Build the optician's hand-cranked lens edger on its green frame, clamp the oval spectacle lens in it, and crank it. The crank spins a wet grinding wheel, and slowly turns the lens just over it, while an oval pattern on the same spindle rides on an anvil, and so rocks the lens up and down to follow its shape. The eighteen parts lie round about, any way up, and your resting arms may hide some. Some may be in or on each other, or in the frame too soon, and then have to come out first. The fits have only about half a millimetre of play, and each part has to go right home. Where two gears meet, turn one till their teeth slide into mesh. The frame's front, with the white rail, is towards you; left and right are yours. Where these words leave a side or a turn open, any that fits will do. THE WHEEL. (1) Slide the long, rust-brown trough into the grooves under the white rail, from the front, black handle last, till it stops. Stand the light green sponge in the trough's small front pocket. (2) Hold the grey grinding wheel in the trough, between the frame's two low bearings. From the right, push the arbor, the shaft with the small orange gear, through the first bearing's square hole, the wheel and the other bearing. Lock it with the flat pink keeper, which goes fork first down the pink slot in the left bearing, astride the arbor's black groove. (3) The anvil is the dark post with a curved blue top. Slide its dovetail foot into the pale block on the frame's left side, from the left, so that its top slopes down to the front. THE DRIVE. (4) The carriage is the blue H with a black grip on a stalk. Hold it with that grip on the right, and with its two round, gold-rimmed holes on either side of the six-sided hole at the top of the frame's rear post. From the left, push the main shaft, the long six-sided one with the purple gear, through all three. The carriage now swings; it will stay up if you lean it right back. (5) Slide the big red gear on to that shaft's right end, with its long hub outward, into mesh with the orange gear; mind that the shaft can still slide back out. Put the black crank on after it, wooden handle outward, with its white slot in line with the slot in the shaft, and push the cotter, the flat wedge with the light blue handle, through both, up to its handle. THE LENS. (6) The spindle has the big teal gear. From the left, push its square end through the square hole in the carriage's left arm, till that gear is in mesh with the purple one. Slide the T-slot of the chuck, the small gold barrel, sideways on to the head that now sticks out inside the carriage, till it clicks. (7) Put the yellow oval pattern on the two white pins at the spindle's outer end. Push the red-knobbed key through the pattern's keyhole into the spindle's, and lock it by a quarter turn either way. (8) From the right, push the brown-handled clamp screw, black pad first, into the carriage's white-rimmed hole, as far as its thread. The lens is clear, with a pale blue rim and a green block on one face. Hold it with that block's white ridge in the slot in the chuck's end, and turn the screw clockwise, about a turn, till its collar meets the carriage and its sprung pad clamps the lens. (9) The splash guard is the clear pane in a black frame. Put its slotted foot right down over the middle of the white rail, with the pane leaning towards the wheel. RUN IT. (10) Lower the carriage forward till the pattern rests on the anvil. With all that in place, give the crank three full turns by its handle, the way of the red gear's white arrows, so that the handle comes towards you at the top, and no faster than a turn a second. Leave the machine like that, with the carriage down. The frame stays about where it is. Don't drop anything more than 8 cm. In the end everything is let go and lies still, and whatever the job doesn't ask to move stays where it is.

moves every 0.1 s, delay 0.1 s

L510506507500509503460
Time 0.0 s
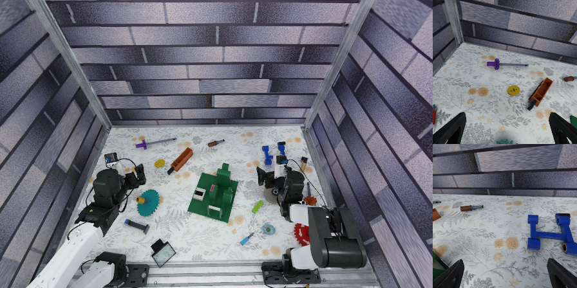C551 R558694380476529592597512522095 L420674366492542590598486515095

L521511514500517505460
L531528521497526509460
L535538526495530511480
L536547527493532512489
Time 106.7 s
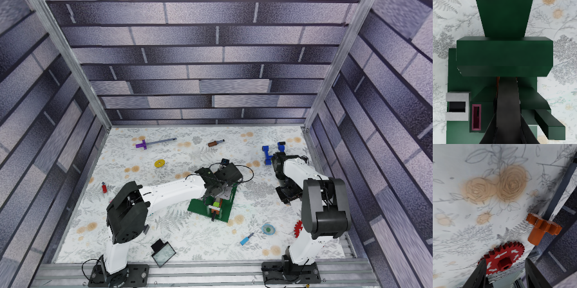C551 R587710345540591492591461512045 L508705359510590543596503472020

R506488514544509530500
R506489516546508529500
R508490519548507527500
R510489520549506525500
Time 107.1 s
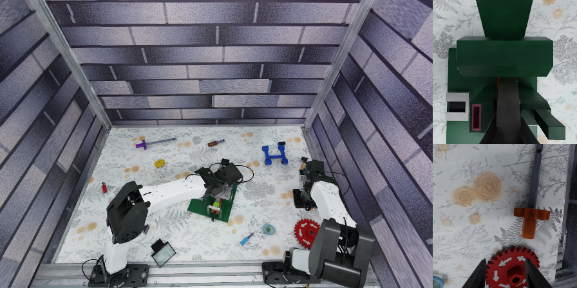C551 R594708342516596522597488481045 L508705359510590543596503472020

R512491520549505522500
R514492519549505519500
R514493517545504515500
R514492515541503512500
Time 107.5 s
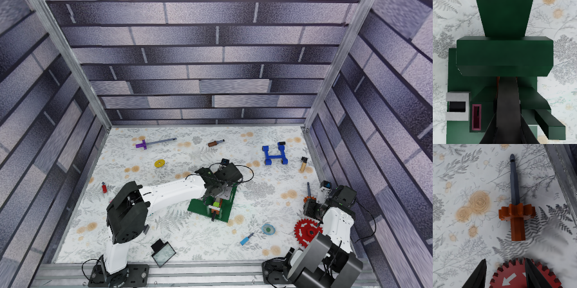C551 R600712338502585553590522462045 L508705359510590543596503472020

R513489515536502507500
R512491513531501505500
R508494510524500503500
R507496507518501502500
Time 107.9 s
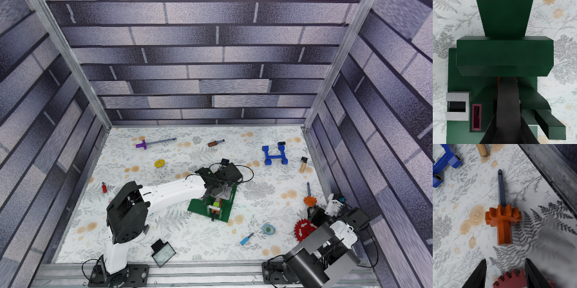C551 R604715337499572570581542458045 L508705359510590543596503472020

R504492508514499499500
R502489509512497496500
R501488510511496495500
R501489509510496496500
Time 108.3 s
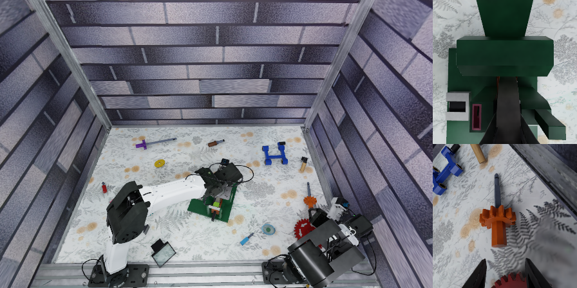C551 R605715337499568573579546459045 L508705359510590543596503472020

R500490508509497496500
R500490508509497496500
R500491507507497496500
R502491506506498496500
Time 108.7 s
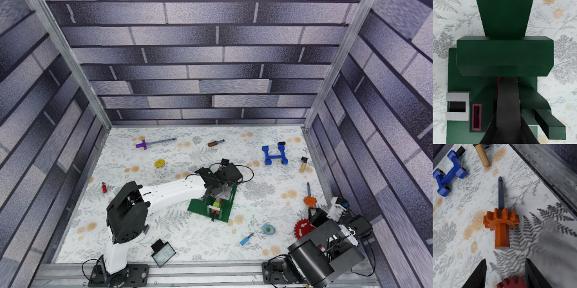C551 R604714338498565576579547462045 L508705359510590543596503472020

R502493504504498497500
R502496502502499498500
hold
hold
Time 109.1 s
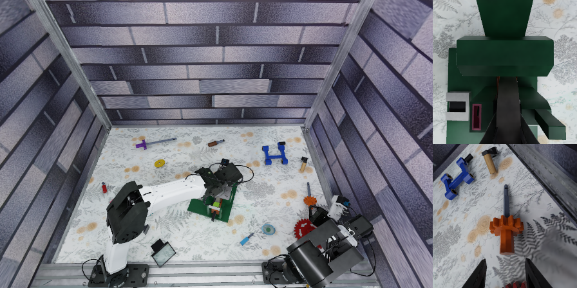C551 R605712339498562579581547465045 L508705359510590543596503472020

hold
R503503498494499488500
R507505496490499477500
R505504496487498468500
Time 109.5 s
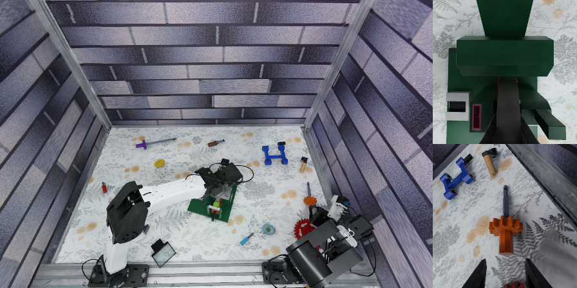C551 R605712339503563578585539465045 L508705359510590543596503472020

R504504497486497466500
R503504497488497469500
R504503497489498473500
R503504497492499480500
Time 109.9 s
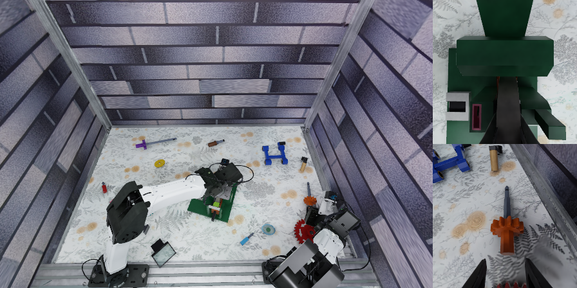C551 R603712340517566573595508471045 L508705359510590543596503472020

R501502499494499486500
R503502499496501491500
R504502499497502494500
R504503498498502496500
